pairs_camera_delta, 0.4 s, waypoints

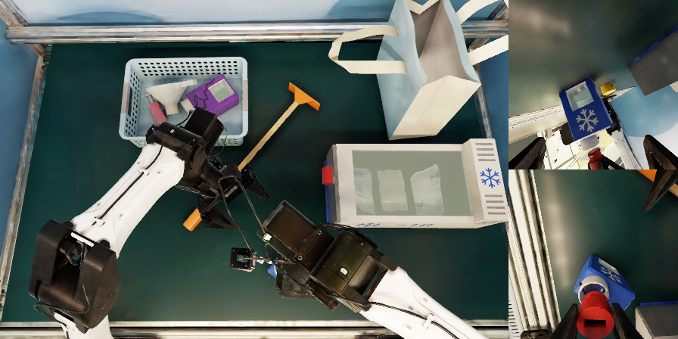R 58 176 664, -24 27 93, 9 -95 30, 30. L -16 83 752, 66 56 50, 72 -66 -21, 92. Camera 853, -1 -29 -96

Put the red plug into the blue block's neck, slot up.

R: rotation rx=+0.0 ry=+0.1 rz=+0.1 grip=-30 | L: position x=+33 y=+55 z=-8 rotation rx=-21.8 ry=-11.8 rz=-7.8 grip=+1
